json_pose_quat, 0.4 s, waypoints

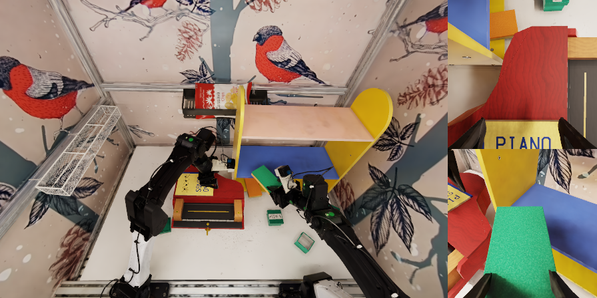R 330 -188 236, 72 48 -50, 56 -83 0, 55. L 377 41 208, 0 -41 -91, -100 1 -1, 74. Camera -50 21 875, 67 -1 -75, 0 -100 2
{"right": {"position": [0.330, -0.188, 0.236], "rotation": [0.145, -0.828, -0.252, -0.479], "gripper": 0.055}, "left": {"position": [0.377, 0.041, 0.208], "rotation": [0.148, 0.687, -0.695, 0.152], "gripper": 0.074}}

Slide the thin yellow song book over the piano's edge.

{"right": {"gripper": 0.014}, "left": {"position": [0.380, 0.038, 0.170], "rotation": [0.135, 0.692, -0.697, 0.128]}}
